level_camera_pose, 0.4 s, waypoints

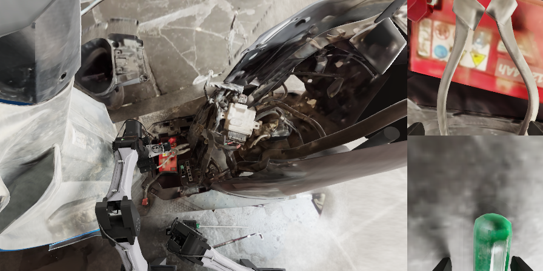R -82 1335 -47, -16 97 20, 1 -20 98, 53. L -227 990 247, 14 99 9, 30 4 -95, 92. Camera 1357, 0 94 33, 100 0 0
R479834238484597520501480598053 L443748312514599509530504405092

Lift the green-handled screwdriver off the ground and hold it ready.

R479834240483596521503479598054 L444751310517598506530500405092
